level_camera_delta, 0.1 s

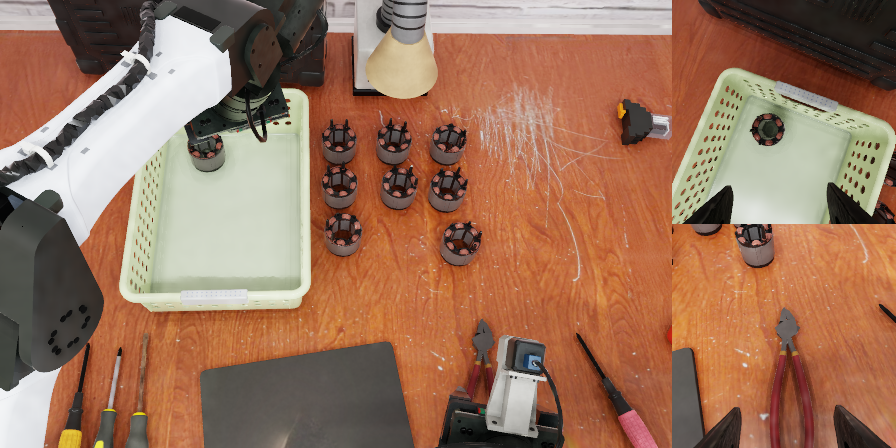R 174 673 151, 10 69 71, 99 3 -16, 61. L -122 585 465, -27 86 43, 91 8 42, 65. Camera 732, 1 88 48, 100 -2 0

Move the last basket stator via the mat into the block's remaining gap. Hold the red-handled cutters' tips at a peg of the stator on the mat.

R507504497498499498501 L469517525491502485501
